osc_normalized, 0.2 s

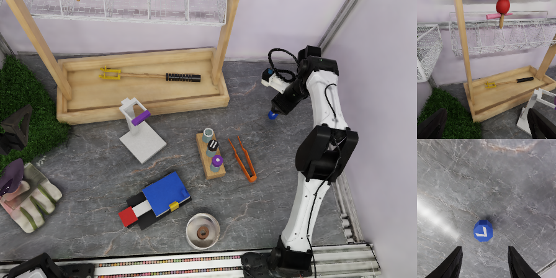R 499 -373 83, 16 12 -98, 70 -72 3, 54. L 326 333 346, 95 -25 -17, -25 -97 -1, 90. Camera 5 -6 865, 42 -13 -90, -6 -99 11

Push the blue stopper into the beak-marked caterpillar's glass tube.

[-0.002, 0.000, 0.000, -0.004, 0.002, -0.001, -0.20, 0.000, 0.000, 0.000, 0.000, 0.000, 0.000, -1.00]
